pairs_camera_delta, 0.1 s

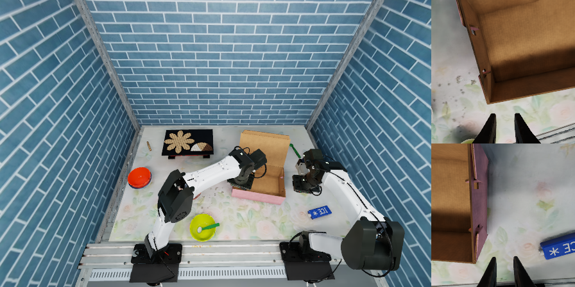R 372 207 826, -4 50 87, 99 10 -1, 20. L 110 186 824, 7 49 87, 93 27 -23, 22. Camera 889, 1 -64 -77

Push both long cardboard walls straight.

R: position x=+6 y=-20 z=+13 rotation rx=+10.7 ry=-13.1 rz=-6.5 grip=-7 | L: position x=+24 y=-4 z=-13 rotation rx=+13.8 ry=+8.2 rz=+0.4 grip=-8
